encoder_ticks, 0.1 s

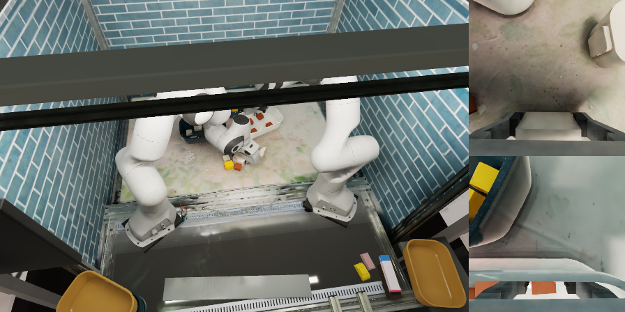R joints -45 36 10 -119 -13 154 51, 548 -176 39, 1 1 -100, 37 -93 -1, 42. L joints -8 27 3 -140 -7 168 35, 259 -23 23, 0 0 -100, -67 -75 0, 63. Camera -571 113 1191, 59 -8 -81, -13 -99 0
1541,2459,2164,699,1901,3804,2632,42,1960,2360,2087,451,1972,3957,2449,63

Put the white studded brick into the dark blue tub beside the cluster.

1528,2376,2184,658,1923,3755,2632,44,1940,2257,2113,406,1995,3895,2438,56
